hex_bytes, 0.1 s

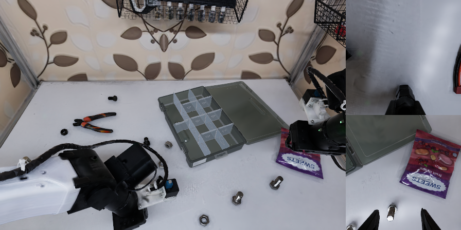R 323 429 295, 5 91 40, 99 0 -11, 50. L -79 532 162, 22 98 5, 29 -1 -96, 20. Camera 571, 0 74 68, 100 0 0

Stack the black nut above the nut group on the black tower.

800800800800800800798800800800800800800E06
